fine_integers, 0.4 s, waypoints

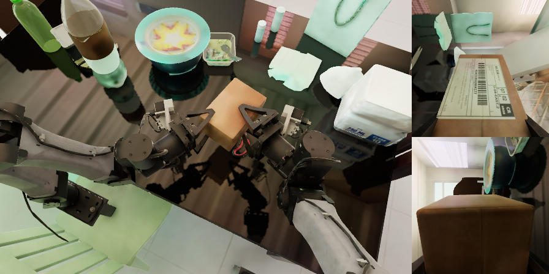R 340 -69 195, 45 88 -13, -3 -13 -99, 92. L 301 7 195, 88 -48 1, -2 -1 100, 80. Camera 54 -98 712, 37 17 -92, 42 -91 0
34002,-6930,19464,-16781,3722,-3711,9200,30067,675,19532,14061,8128,8529,7978

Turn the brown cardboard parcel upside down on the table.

34812,-6040,20011,-15437,3871,-4114,9200,29975,663,19732,14017,8042,8474,6874
